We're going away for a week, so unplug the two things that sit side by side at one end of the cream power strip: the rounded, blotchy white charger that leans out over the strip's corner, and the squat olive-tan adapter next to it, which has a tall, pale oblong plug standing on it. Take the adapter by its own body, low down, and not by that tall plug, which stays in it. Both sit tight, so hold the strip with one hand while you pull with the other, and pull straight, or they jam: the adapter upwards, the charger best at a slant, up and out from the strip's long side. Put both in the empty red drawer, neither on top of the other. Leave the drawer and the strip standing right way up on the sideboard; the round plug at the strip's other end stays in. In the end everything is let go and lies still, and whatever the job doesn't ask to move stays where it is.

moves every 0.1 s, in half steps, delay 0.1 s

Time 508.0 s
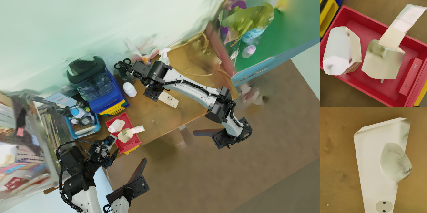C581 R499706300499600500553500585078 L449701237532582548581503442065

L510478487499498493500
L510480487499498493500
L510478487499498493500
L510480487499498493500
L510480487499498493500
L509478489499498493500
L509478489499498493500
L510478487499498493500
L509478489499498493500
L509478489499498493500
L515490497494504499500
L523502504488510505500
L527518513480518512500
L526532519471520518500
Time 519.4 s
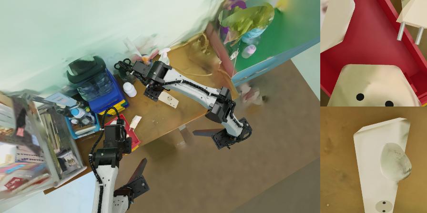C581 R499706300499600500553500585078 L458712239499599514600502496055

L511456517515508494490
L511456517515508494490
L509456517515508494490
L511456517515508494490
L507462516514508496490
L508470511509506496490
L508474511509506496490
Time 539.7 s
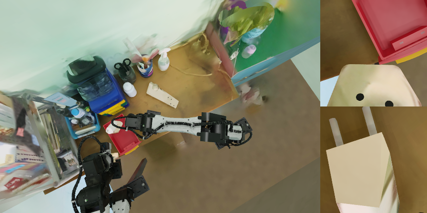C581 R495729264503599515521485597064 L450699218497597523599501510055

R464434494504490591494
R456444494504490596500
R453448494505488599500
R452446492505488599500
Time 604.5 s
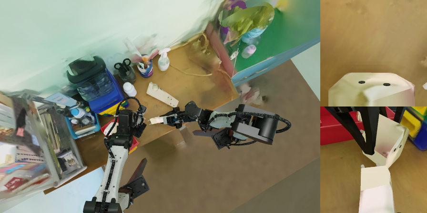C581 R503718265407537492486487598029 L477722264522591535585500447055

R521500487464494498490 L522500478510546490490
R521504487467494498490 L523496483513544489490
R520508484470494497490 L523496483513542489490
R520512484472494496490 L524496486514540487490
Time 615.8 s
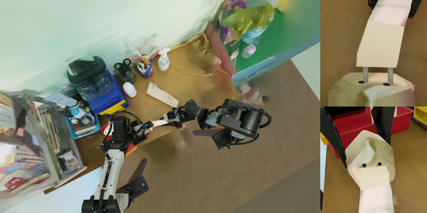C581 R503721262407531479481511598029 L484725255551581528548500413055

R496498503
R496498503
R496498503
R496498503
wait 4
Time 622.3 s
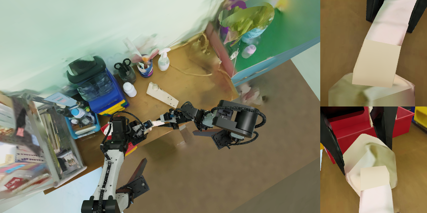C581 R499722261407530480483510598028 L483726255550581529550500413055

R503502495498496499490 L514504496498504495490
R506502501500500500490 L510500499500504496490
R508500502 L506500497499502497490
R511500504 L504500497
R513500505 L504500497
R515500506 L504500497
R513500505 L504500497
R513500505 L504500497
R514500503 L505500498
R513500505 L505500498
R514500503 L504500497
R512500502 L504500497
R512500502 L504500497
R512500502 L504500497
R514500503 L505500498
R514500503 L505500498
R512500502 L505500498
R512500502 L504500497
R512500502 L504500497
R506500501 L504500497
R500500500 L505500498
R502500501500500500527 L505500498
R502500501500500500527 L505500498
R503500504500500500523 L504500497
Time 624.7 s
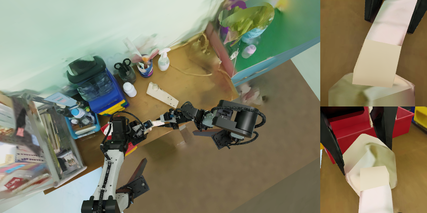C581 R499722261407530480483509598042 L483726255550581529550500413055

R505502503
R505504503
R506504501 L504500497
R506504501 L505500498
R508504502 L505500498
R508504502 L503500499
R506504501
R506504501
R506504501 L505500498
R508504502 L505500498
R508504502 L504500500
R506504501
R506504501
R506504501 L504500497
R506504501 L503500499
R506504501 L504500500
R520478504502500501500 L505500498
R535452508503500504500 L505500498
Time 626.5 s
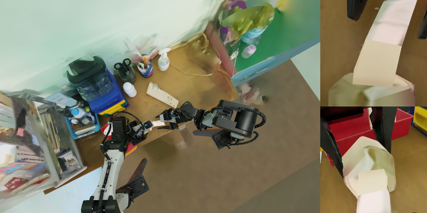C581 R499721261407530480482509598054 L483725255551581529549501413055

R551432510
R560424511
R565442511502496501500
R566464509501496494500
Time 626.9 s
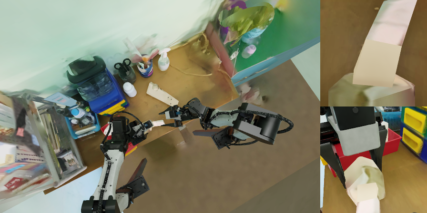C581 R504708265404524484484504599054 L483725255551581529549501413055

R563484510500496491500 L502474501502496497490
R557490509500494491500 L501448503507494495490
R552496506500494491500 L500422504508490493490
R548500504498492492500 L499394506512486491490
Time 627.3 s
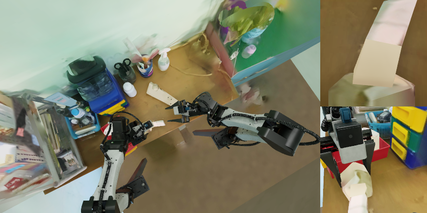C581 R511700270404523486486501599054 L483725254551581528549499413055

R541498500499492493500 L491384511516474488490
R535498499498492495500 L484382516518464487490
R523498492497492496500 L474398518517454489490
R515498490498494499500 L470418513515450490490
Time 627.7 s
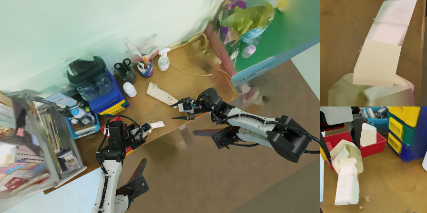C581 R516700272404526486485501599054 L483714252551579535557500418055

R508496490 L463444505511446492490
R507494492 L457456508511444497490
R507494492 L451456514516440500490
R507494492 L448450524520440502490
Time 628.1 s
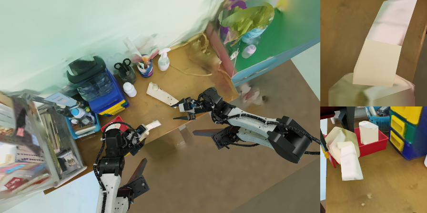C581 R517700272405526485484501599054 L480711247545578542573495432055

R507494492 L446446527523438504490
R506494494 L446444532526438503490
R506494494 L444446531528438504490
R506494494 L445446529528438504490
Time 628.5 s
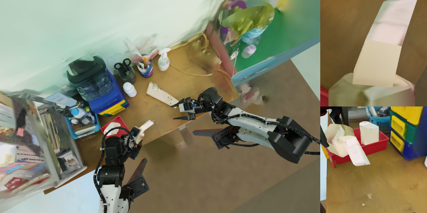C581 R517700272405526484484501599054 L474712244532580550588494452055

R506496494 L443446528529438505490
R505496496 L446446527529440505490
R505496496 L448446524529440505490
R505498496 L448446524529442505490
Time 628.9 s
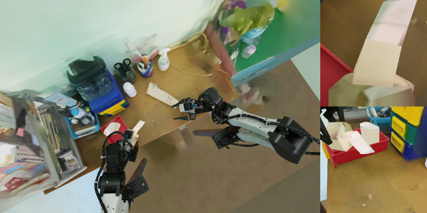C581 R517700272405526484484501599054 L468713241517581556597496475055

R505498496 L447448521529444505490
R505496496 L449452517527444506490
R505498496 L450456516527448506490
R505498496 L454456513524450506490
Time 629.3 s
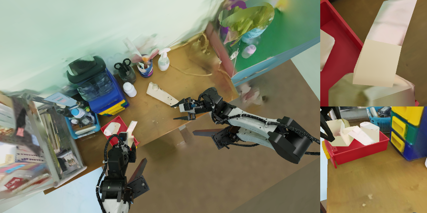C581 R517700272405526484484501599054 L464713239504580559600498496055

R505496496 L455458511524454506490
R505496496 L456456512522456505490
R505496496 L459458512522460505490
R505496496 L461458513521462507490
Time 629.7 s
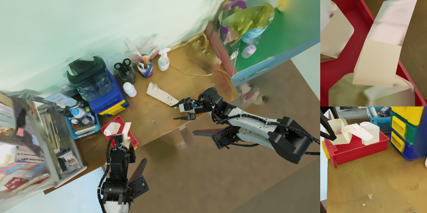C581 R517700272405526484484501599054 L460715236494581559599499512055

R505496496 L465458513521468507490
R504498497 L467458514521470507490
R504502497 L471456518523476508490
R503504499 L477454521524480506490
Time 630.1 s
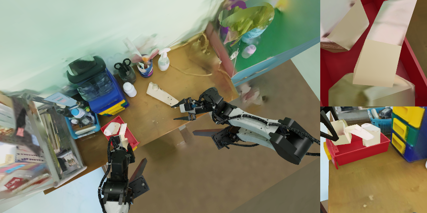C581 R517699271405525483483501599054 L458716235487581557598500522055

R503504499 L480452523524484506490
R503504499 L482450524524486506490
R503504499 L482450524524486506490
R503504499 L482450524524488506490
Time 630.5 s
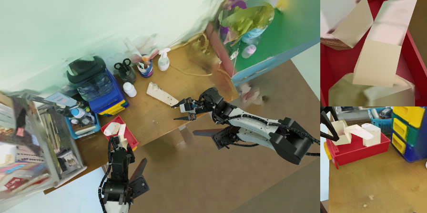C581 R518699271405525483483501599054 L457716234486582556597501524055

L482450524524488506490
L481448526524488506490
L482450524524488506490
L483450527524488506490
L483450527524488506490
L483450527524488506490
L481450526524488506490
R500500500 L500500500500500500490
L500500500500500500490
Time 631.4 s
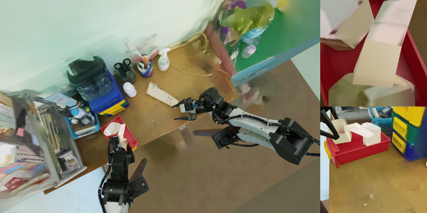C581 R518699271405526483483501599054 L457716234485581557597501525055

hold
L499490506
L498486508506498501490
L498486508506498501490
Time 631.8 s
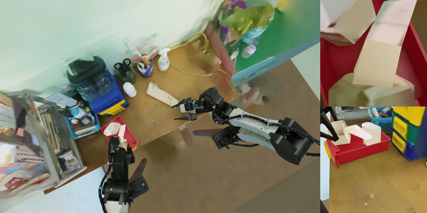C581 R518699271405526483483502599054 L457717233485582555597501525055

L497484517511500501490
L497482537522502505490
L498478556535502508490
L498476561537502507490
L500474550530502508490
L497466542526502507490
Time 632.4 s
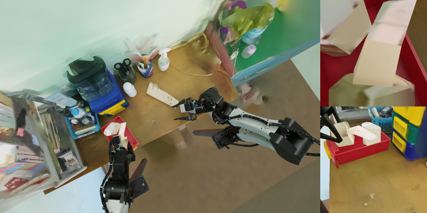C581 R518700271405526483483502599054 L457719236485579560597500524055

L496456539524500506490
L495456538524500506490
L496456537524500506490
L496456537524498506490
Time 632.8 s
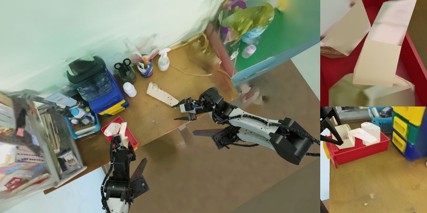C581 R518700271405526483483502599054 L458720237486579560597500523055

L496456537525498505490
L494458536525498505490
L492458535523498504490
L492456535522498505490
L493454537523498504490
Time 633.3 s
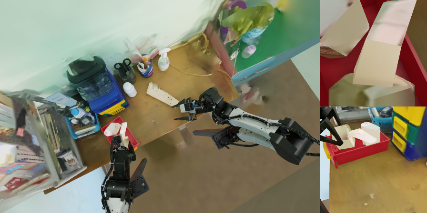C581 R518700271405526483483502599054 L458720237486579560598501522055

L493454537525498505490
L491454536523498504490
L493454537523498504490
L500500500500500500490
L500500500
hold
L495492504
L498488508
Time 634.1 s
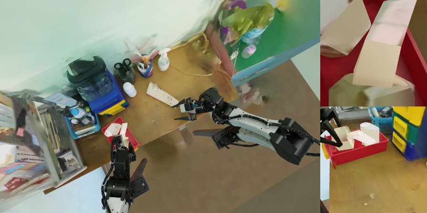C581 R518700271405526483483502599054 L458721236486580559598501522055

L498490508
L497484510508500502490
L495476513512500502490
L495474518519500504490
L495472522523502504490
L495474529525502505490
L493474537527504506490
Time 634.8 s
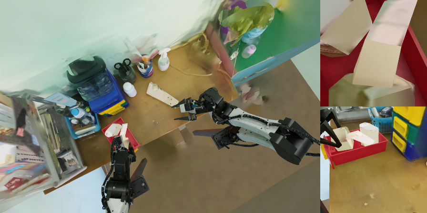C581 R518700271405526483483502599054 L458722235486579560598501521055

L495474538525502505490
L494476536523502504490
L496474537521500503490
L495476534520500502490
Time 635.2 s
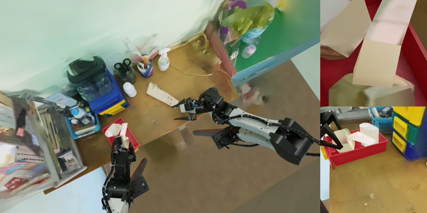C581 R518700271405526483483502599054 L458723236486577563598501520055

L496474532519500504490
L495472529517500503490
L496470528517500503490
L496470528517500503490
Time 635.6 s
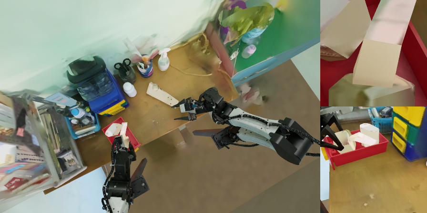C581 R518699271405526483483501599054 L458724236486576563598501520055

L496470528517500503490
L496470528517500503490
L496470528517500503490
L496470528517500503490
L495472525515500502490
L496476520512500502490
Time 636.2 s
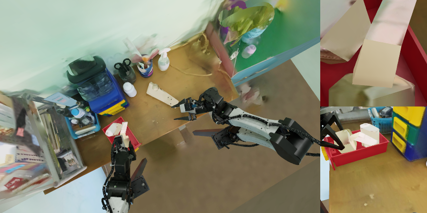C581 R518699271405526483483501599054 L458723238486575565598501520055

L497480517511500501490
L498482515509500500490
L498482512509498500490
L498484512507498499490
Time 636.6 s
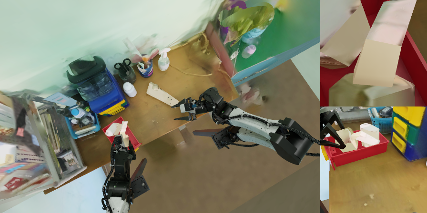C581 R518699271405526483483501599054 L457722238486574566598502519055

L498484512507498499490
L498484512507498499490
L498484512507498499490
L498484512507498499490
L498484512507498499490
L498484512507498499490
L499484511507498499490
L499486511507498499490
L500488509505500498490
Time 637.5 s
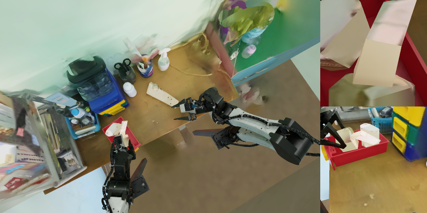C581 R518699271405526483483501599054 L457722239486573567598501519055

L501488507
L501490507
L502490505
L502490505
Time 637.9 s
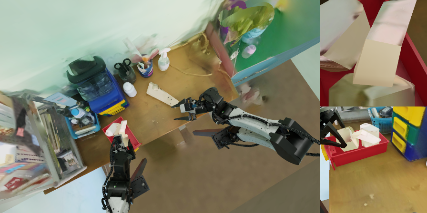C581 R518699271405526483483501599054 L457722239486573567598501520055

L502490505
L502490505
L502490505
L502490505
L502490505
L502490505
L502490505
L502492505
L502492505
L504492505
L507494504
L509496505
L507498504
L508502502
L506506501
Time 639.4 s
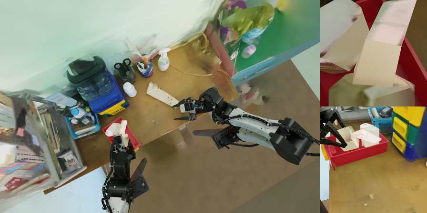C581 R518699271405526483483501599054 L457721240486572568598501519055

L504508500
L504510497
L505512496
L504514493
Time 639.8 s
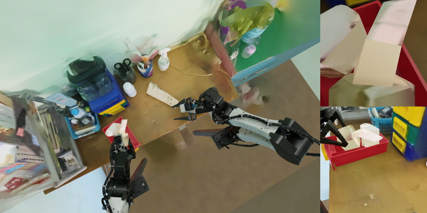C581 R518699271405526483483501599054 L458720241486570570598500519055

L504514493
L502514492
L502514492
L502514492
L502514492
L502514492
L501514494
L499512493
L497508496
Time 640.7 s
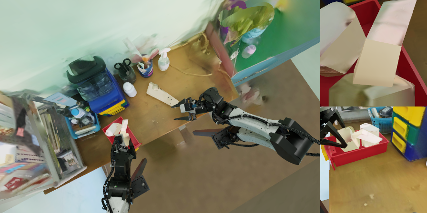C581 R518699271405526483483501599054 L458721240487571569598500519055

L497504496
L497504498
L497504498
L495504497
L497504498
L497504498
L497504498
L495504497
L495504497
L495504497
L495502497
L497502498
L497500498499496502508
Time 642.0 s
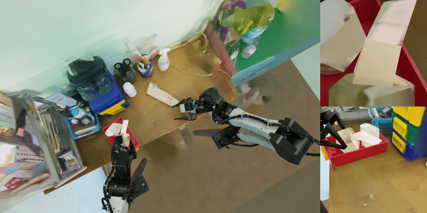C581 R518699271405526483483501599054 L459722240487572569598500519055

L498498499
L497498501499496502514
L496498500
L494498499499496502496
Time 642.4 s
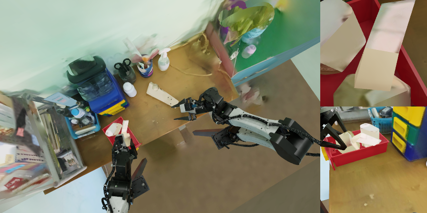C581 R518699271405526483483501599054 L459722240487571569598499519064

L495500497499498502489
L495500497498498503494
L495500497
L496502495
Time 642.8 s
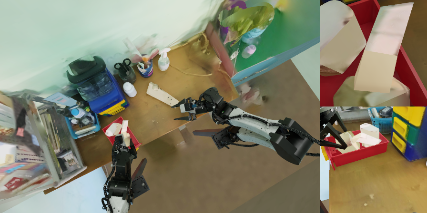C581 R518699271405526483483501599054 L459721240487571569598499519057

L496502495
L496502495497498501515
L496502495497498501515
L496502495497498501508
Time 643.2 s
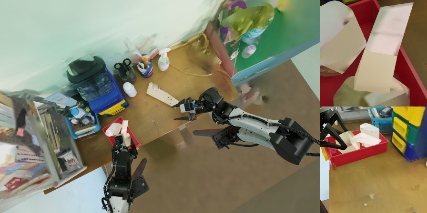C581 R518699271405526483483501599054 L459721240487571570598500519067

L496502495
L496502495
L496502495
L496502495
L496502495
L496502495
L496502495
L497502496
L497502496
L497502496
L497502496
hold
hold
L499502497
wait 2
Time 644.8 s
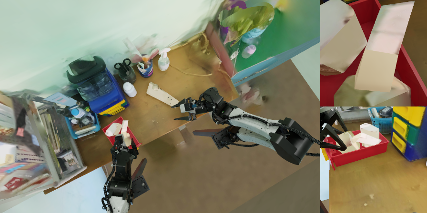C581 R518699271405526483483501599054 L459722240486571569598500520071

hold
L501472498502500501505
L501446498507500499505
L503420495505500498509
L502412488501498498507
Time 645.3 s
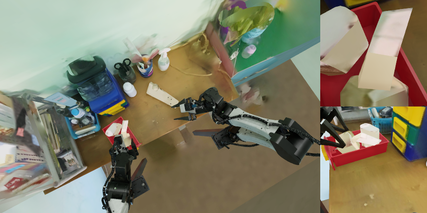C581 R518699271405526483483501599054 L459717240486569571598499520077

L504422472487498499500
L504434459478498499500
L500462434466494495500
L494486412456490492500
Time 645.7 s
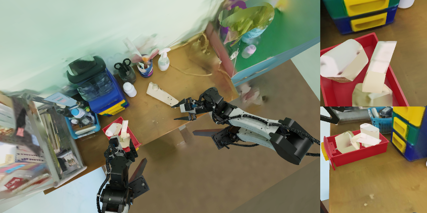C581 R518699271405526483483501599054 L459700239486569571598498521082

L491518397450486491500
L491536392449484490500
L494550400455484491460
L494554412462486490460
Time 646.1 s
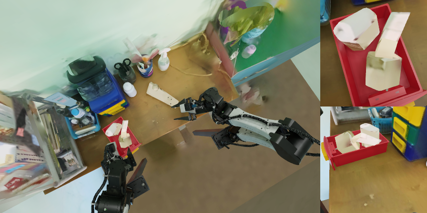C581 R518699271405526483483501599054 L458699227484581556596499528072

L497554432471488491460
L499560444477488492460
L501564453477490492467
L503560458481492494490
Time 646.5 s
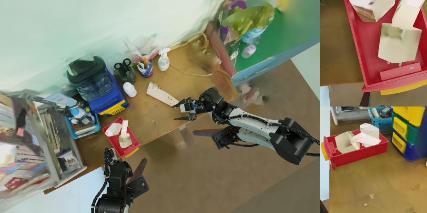C581 R518699271405526483483501599054 L456704219483587546594500535005

L503542470485496494500
L504530477490498494500
L505522482491498495500
L504522484491500495500
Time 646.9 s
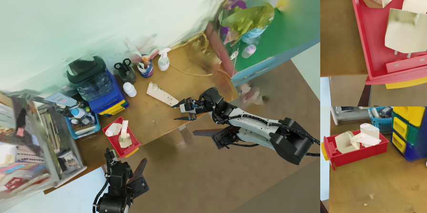C581 R518699271405526483483501599054 L456708217482588543593501537000

L504522484489500496500
L504522484489500496500
L504522484489502496500
L504522484489502496500
L505522482489502496500
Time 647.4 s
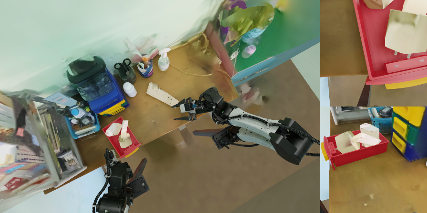C581 R518699271405526483483501599054 L456708217482588543592500538000

L507522483489502496500
L507522483489502496500
L507522483489502496500
L507522483489502496500
L507542483489502496500
L509560484489502496500
L509566489491502495500
